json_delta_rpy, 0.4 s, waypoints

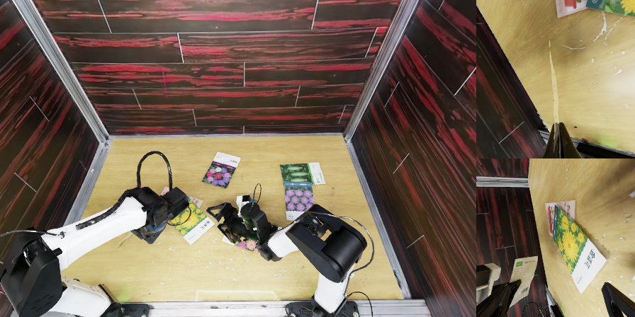R 278 16 84, 45 81 -37, -19 -32 -93, 95. L 227 251 137, 27 56 -79, -42 -67 -62, 4. Camera -115 -64 883, 63 0 -77, -1 -100 -1

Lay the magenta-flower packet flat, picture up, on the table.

{"right": {"position": {"x": 0.0, "y": 0.0, "z": 0.1}, "rotation": {"roll": 0.1, "pitch": -0.1, "yaw": 0.0}}, "left": {"position": {"x": -13.8, "y": 26.2, "z": -43.2}, "rotation": {"roll": 16.6, "pitch": -11.0, "yaw": 2.6}, "grip": 0.00}}
